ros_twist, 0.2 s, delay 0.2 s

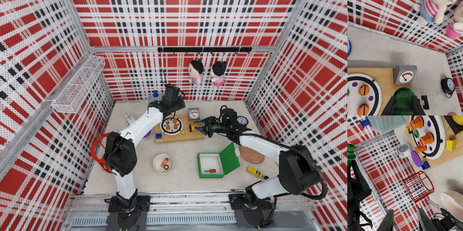R 339 -50 204, 37 86 -34, -46 -15 -87, 31. L 463 41 267, 75 -37 -55, -5 -87 50, 21. Camera -140 91 837, 66 -2 -75, -2 -100 1

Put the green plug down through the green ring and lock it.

right_twist: {linear: {x: 0.000, y: 0.000, z: 0.000}, angular: {x: 0.00, y: 0.00, z: 0.00}}
right_gripper: {position: 0.032}
left_twist: {linear: {x: 0.022, y: 0.081, z: -0.120}, angular: {x: 0.54, y: 0.39, z: 0.02}}
left_gripper: {position: 0.010}
